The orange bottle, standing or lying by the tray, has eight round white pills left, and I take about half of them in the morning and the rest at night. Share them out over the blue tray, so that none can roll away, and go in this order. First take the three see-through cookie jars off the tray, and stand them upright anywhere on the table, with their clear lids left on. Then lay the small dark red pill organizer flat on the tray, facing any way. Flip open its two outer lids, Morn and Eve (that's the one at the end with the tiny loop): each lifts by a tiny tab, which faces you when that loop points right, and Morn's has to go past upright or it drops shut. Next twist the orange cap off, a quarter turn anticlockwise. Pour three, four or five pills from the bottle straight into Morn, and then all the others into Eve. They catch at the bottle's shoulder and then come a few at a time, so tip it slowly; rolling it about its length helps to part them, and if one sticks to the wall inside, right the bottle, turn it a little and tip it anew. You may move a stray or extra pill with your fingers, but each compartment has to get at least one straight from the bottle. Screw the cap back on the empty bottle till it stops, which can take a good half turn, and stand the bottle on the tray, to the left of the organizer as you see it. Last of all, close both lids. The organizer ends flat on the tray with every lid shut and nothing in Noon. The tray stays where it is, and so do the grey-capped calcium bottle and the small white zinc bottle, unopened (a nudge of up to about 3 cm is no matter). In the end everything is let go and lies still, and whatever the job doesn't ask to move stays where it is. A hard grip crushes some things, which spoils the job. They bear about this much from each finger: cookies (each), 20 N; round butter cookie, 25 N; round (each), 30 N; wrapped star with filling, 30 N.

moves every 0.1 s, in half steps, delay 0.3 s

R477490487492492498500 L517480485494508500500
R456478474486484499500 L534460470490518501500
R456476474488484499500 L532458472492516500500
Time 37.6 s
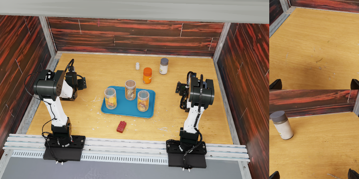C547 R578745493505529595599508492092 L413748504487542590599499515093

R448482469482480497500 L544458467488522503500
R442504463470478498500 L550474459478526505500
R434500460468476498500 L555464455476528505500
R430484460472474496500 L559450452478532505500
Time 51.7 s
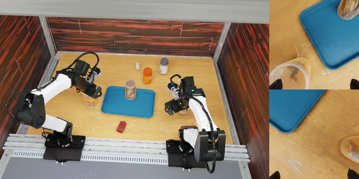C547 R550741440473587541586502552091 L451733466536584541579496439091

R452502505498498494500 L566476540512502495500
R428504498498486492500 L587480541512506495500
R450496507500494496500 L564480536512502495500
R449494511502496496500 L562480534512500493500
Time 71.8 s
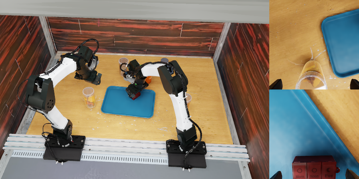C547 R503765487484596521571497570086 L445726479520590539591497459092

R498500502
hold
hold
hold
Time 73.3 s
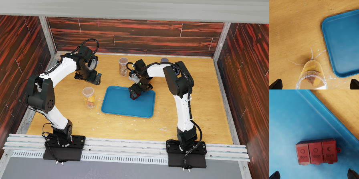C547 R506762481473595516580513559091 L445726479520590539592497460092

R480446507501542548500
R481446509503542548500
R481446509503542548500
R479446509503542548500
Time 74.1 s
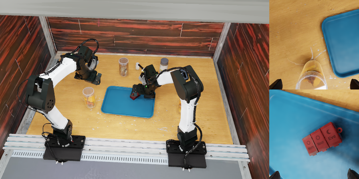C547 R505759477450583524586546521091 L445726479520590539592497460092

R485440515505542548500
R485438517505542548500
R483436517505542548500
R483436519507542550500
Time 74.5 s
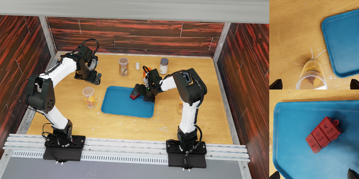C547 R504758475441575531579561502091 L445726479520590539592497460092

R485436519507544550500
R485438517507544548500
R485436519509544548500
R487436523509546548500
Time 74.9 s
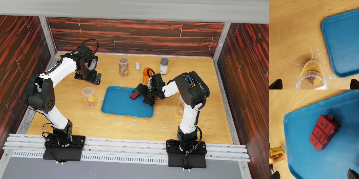C547 R504756475436565541565574484091 L445726479520590539592497460092

R488448527511542543500
R488458529512534537500
R490466529512528529500
R492478527511520519500
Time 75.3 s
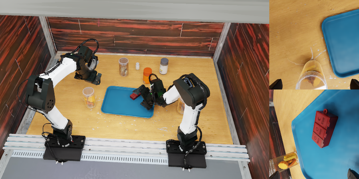C547 R503755474434556550548583471091 L445726479520590539592497460092

R491478523511514515500
R491482523513510511500
R493486518511508509500
R493488514510506507500
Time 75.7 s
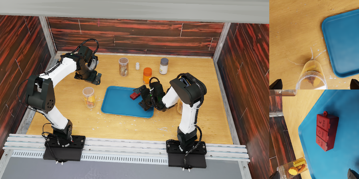C547 R502755476435549558536587466091 L445726479520590539592497460092

R493482512510504505500
R495478510510504505500
R495476510508504506500
R495478510508504506500
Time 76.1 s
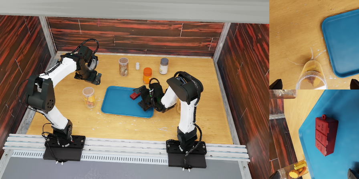C547 R502756477435548559534588466091 L445726479520590539592497460092

R494478508508504506500
R494478508508504506500
R496482508506504504500
R498486506504504502500
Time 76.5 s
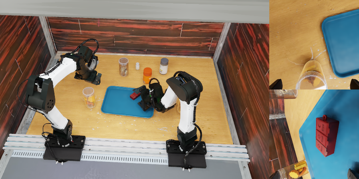C547 R502756477435547559533588467091 L445726479520590539592497460092

R500490504
R498492504
R498492502
R498492502
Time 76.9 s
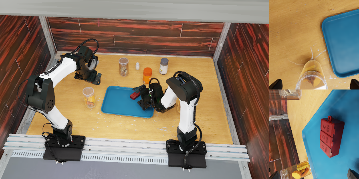C547 R501755478435545562532589468091 L445726479520590539592497460092

R498490502
R498492502
R498492502
hold
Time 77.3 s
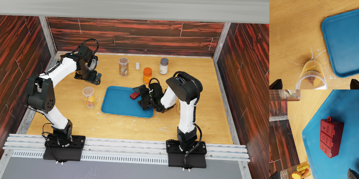C547 R501755478436545562532589468091 L445726479520590539592497460092

hold
hold
hold
hold
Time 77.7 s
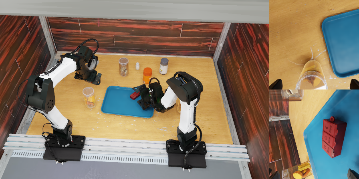C547 R501754478436544562531590469091 L445726479520590539592497460092

R495504510500502500500
R489508519
R486514527500506500500
R486526527498508498500
R487530521496506498500
R489524519
R491516519
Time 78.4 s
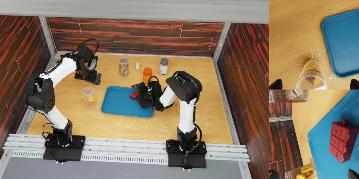C547 R499752481435542564530591471091 L445726479520590539592497460092

R491514515
R493514510
R494514506
R498514504
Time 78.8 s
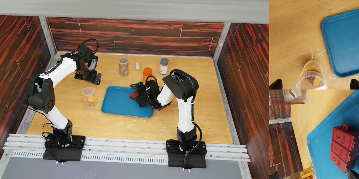C547 R497753484436542564529591469091 L445726479520590539592497460092

R500514502496502496500
R500514502494502496500
R500510502494502496500
R496498504
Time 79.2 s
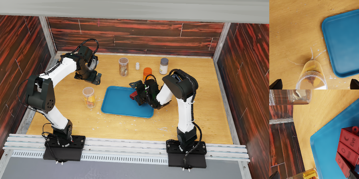C547 R496752486436541565529591471091 L445726479520590539592497460092

R496488504
R492480508
R491478511
R487486515
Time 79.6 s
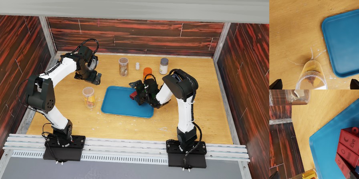C547 R495752486437543565529590469091 L445726479520590539592497460092

R485494515
R483500519
R481504521
R481512523496502496500
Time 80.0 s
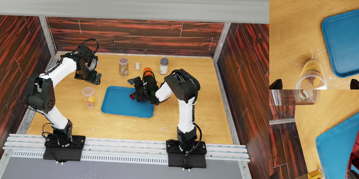C547 R493747489436542565529591470091 L445726479520590539592497460092

R479524523494502494500
R489528513492502494500
R500526502492502492500
R531522478492502494500
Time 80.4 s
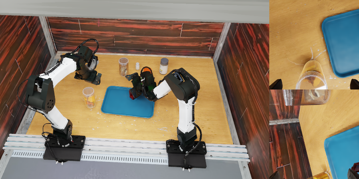C547 R489742493436539566527592472091 L445726479520590539592497460092

R554518463494502494500
R556514461494502496500
R563520474
R561530486
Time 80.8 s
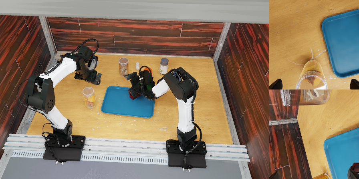C547 R489743492436541565529591470091 L445726479520590539592497460092

R563542486
R543530487
R526518492504494500500
R518516497506492500500
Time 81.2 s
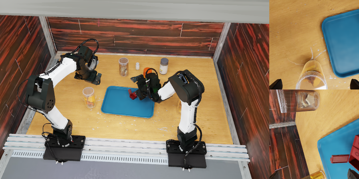C547 R500746489439544566528590467091 L445726479520590539592497460092

R520524499504494500500
R522532499
R516536495498496496500
R510540491498494496500
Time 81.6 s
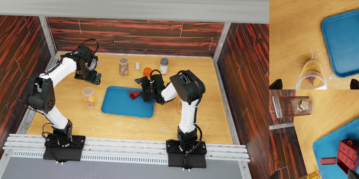C547 R504747490439543566528590468091 L445726479520590539592497460092

R506542492498494496500
R506546492498496496500
R506548492496496496500
R508540492
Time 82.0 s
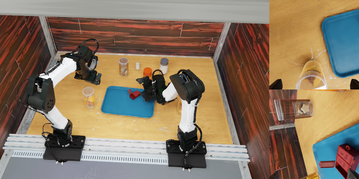C547 R506748491438541567528591469091 L445726479520590539592497460092

R508534492
R508528492
R507528490
R507530490
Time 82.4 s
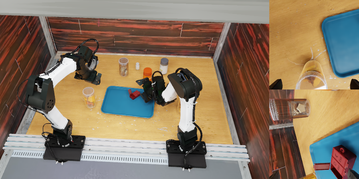C547 R506751491438542566528591469091 L445726479520590539592497460092

R507530490496498496500
R507528490496498496500
R504514494
hold
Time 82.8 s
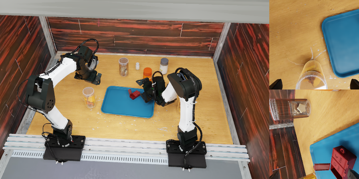C547 R506752491437542566528591469091 L445726479520590539592497460092

hold
hold
hold
hold
